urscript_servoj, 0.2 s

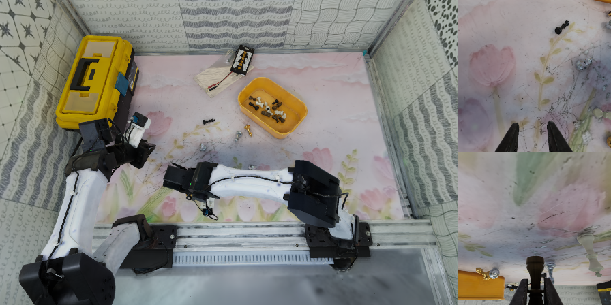R joints 74 123 94 -52 29 -108, 195 99 63, 49 0 -87, 1 100 0, 14. L joints 10 60 39 -38 23 34, 267 285 130, 54 -32 -77, -50 -86 1, 27. Camera -36 24 838, 36 1 -93, -1 -100 -2
servoj([1.2952, 2.1398, 1.6378, -0.9117, 0.5109, -1.8776]) # right
rq_move(212) # right
servoj([0.1806, 1.0463, 0.6867, -0.6568, 0.4040, 0.5964]) # left
rq_move(174) # left

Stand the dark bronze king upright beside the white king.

servoj([1.2966, 2.1450, 1.6392, -0.9052, 0.5159, -1.8880]) # right
rq_move(255) # right
rq_move(173) # left
